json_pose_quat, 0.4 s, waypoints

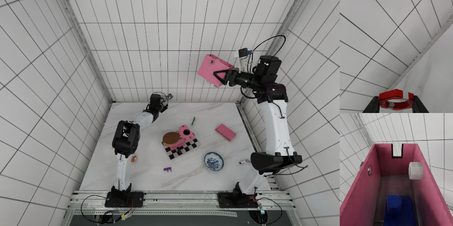R 434 -168 515, 65 74 -16, 67 -66 -34, 63. L 601 107 167, 88 -28 -38, -46 -66 -59, 40. Camera -119 57 882, 64 1 -76, 0 -100 0
{"right": {"position": [0.434, -0.168, 0.515], "rotation": [0.366, -0.736, -0.189, -0.537], "gripper": 0.063}, "left": {"position": [0.601, 0.107, 0.167], "rotation": [0.108, -0.728, 0.399, -0.547], "gripper": 0.040}}

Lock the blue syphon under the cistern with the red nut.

{"right": {"position": [0.431, -0.168, 0.526], "rotation": [0.365, -0.724, -0.198, -0.551], "gripper": 0.021}, "left": {"position": [0.611, 0.081, 0.209], "rotation": [0.075, -0.693, 0.367, -0.617], "gripper": 0.000}}
